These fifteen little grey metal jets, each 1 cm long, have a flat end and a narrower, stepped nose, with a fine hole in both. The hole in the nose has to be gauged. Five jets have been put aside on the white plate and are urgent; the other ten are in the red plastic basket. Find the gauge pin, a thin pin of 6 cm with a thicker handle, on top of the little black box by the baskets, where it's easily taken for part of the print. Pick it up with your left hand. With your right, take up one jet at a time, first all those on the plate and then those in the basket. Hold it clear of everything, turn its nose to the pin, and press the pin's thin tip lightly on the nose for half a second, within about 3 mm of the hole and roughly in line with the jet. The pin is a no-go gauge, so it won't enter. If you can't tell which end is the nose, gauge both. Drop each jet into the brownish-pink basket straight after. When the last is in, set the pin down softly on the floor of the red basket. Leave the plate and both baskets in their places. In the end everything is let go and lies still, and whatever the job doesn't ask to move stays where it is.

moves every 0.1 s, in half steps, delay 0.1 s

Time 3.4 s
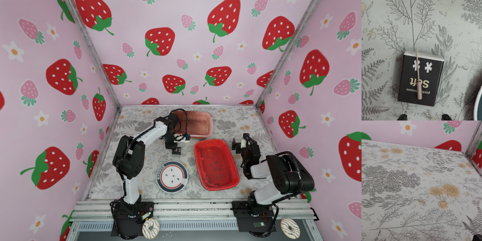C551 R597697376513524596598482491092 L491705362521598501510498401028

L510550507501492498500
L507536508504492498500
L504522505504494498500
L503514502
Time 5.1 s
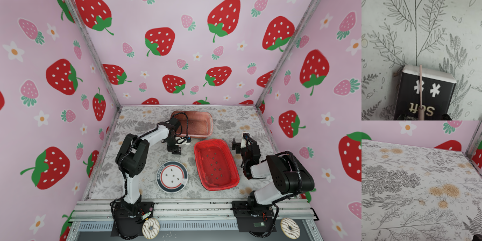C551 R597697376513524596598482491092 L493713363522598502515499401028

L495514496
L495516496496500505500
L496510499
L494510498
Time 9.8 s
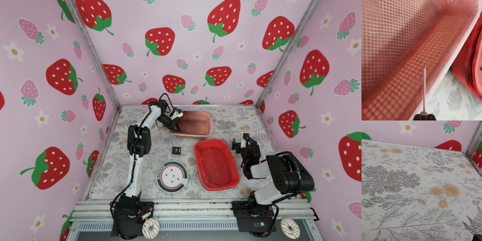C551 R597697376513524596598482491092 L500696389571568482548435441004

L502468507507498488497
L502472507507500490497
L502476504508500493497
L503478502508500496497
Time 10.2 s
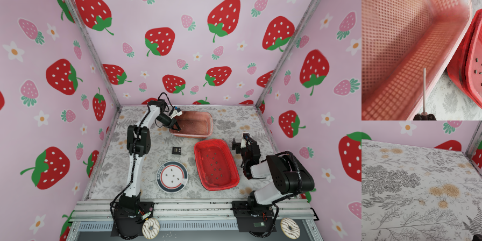C551 R597697376513524596598482491092 L500694389574565483546433442004

L500482503507500498497
L500484500
L500488500
L498494499
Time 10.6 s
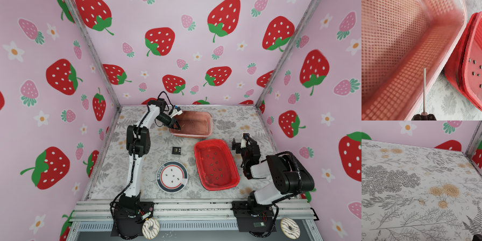C551 R597697376513524596598482491092 L500692390575564485544433440004

hold
L498504499
hold
hold
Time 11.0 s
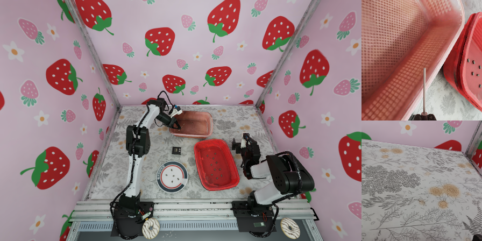C551 R597697376513524596598482491092 L500691390575564485544434440004

hold
R486482502496496499460
R472464504491490498460
R436450509479476494460
R399448517469464491469
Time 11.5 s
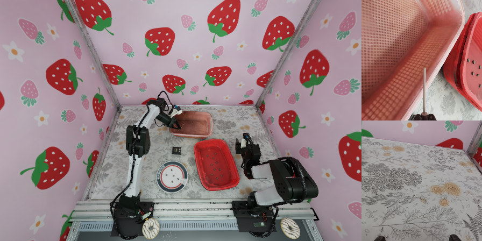C551 R595694376512526596598481493048 L500691390575564485544434440004

R368484508452452486479
R356524491442446481494
R353548471435444476500
R355546460438442473500
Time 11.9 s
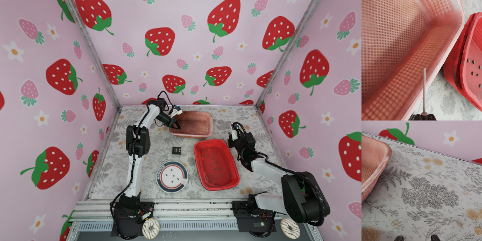C551 R574685379490539591595478520022 L500691390575564485544434440004

R355536450443440469500
R356530441446438469500
R360526429450438467500
R365524420451438465500
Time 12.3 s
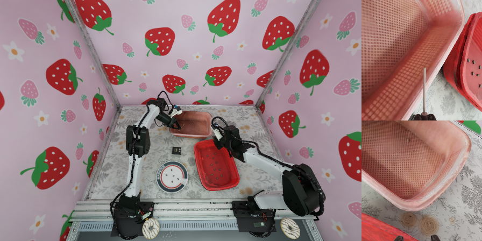C551 R548688374469563572580476555022 L500691390575564485544434440004

R370522406455436463500
R377520397456434462500
R386518386457434460500
R392516378459432459500
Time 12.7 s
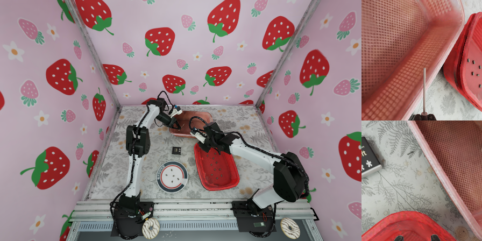C551 R524689363461580546552479582022 L500691390575564485544434440004

R402524365461432458500
R412530358463432457500
R429556353464432455500
R439572356467434455500
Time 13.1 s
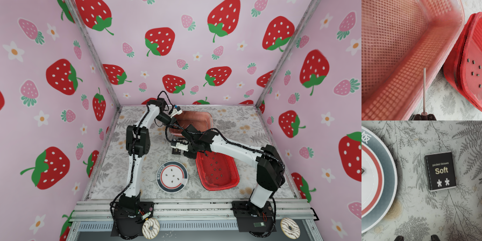C551 R503692345464591519517486598022 L500691390575564485544434440004

R464582375473444459500
R479578396480454467500
R498552433486470479500
R502530461491482488500
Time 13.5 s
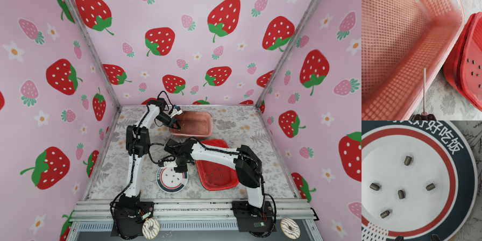C551 R494705327478598500487497599022 L500691390575564485544434440004

R505508481495490494500
R506504485495494494500
R508504486495494494500
R508504486495494494500
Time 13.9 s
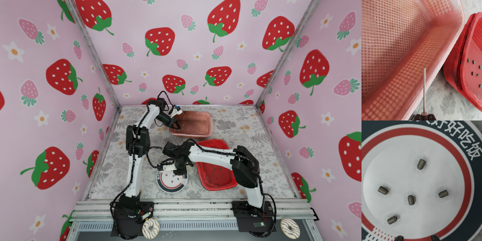C551 R493707326479598498483498599022 L500691390575564485544434440004

R508504486495494494500
R508504486494496495500
R505502486494496495500
R504500488495498496500
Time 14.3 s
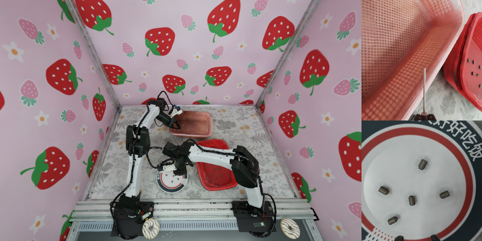C551 R493707325480598498482499598022 L500691390575564485544434440004

R504500491
R504500495
hold
hold
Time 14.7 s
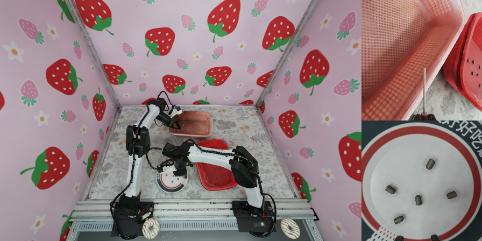C551 R494707324481598496481501598022 L500691390575564485544434440004

hold
hold
R491516498503488502500
R484532495508476503500
R479544494508474503500
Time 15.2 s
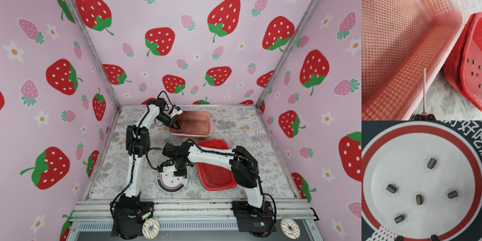C551 R494708324481598496479500598022 L500691390575564485544434440004

R480552493508476503500
R491546496504484501500
R496536499504492501500
R499524502
